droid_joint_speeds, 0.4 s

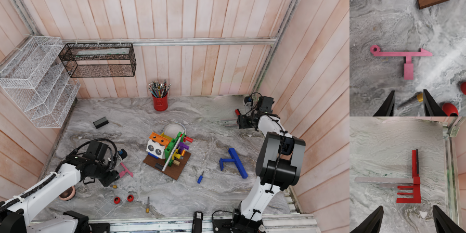R joints -18 103 76 -21 -12 -21, 462 -427 103, 63 1 -78, 9 -99 5, 68. L joints -19 66 38 -40 9 26, 216 209 55, 24 -25 -94, -73 -69 -1, 38. Camera -115 -55 858, 63 -1 -77, -3 -100 -1

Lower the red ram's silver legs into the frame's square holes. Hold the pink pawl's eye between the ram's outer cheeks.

[0.00, 0.00, 0.01, -0.01, 0.00, 0.01, 0.36, 0.00, 0.00, 0.00, 0.00, 0.00, 0.00, 0.64]
